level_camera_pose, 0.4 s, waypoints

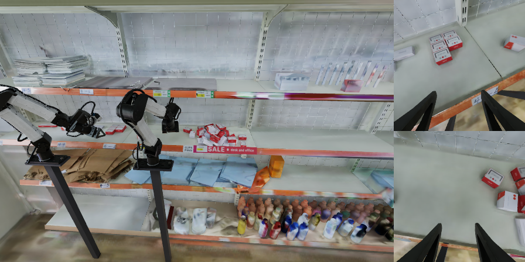R -170 585 1042, -4 79 61, 99 -3 10, 58. L -643 589 1023, 31 66 69, 90 4 -44, 76. Camera 666, 0 49 87, 100 0 0
R457646510496579561599497510058 L339647506531566569590504456076

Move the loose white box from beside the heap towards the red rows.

R474647512507572569600493497058 L361645507552561559575499434076
